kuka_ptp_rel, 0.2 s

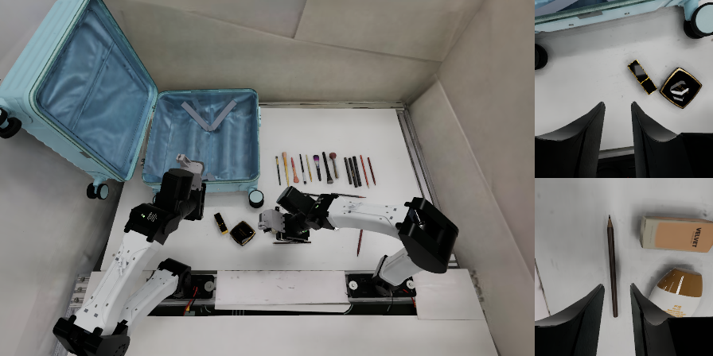R joints 57 89 51 -30 -14 -31, 147 -37 51, -1 43 -90, 100 1 0, 28. L joints -22 44 49 -53 -8 -8, 198 248 189, 66 -11 -74, -18 -98 -1, 28. Camera -168 40 965, 51 0 -86, -1 -100 0

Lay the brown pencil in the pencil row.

R: PTP_REL {A1 -0.01, A2 0.87, A3 -1.05, A4 1.98, A5 -0.31, A6 -0.02}
R: GRIP(28.3)
L: GRIP(28.2)
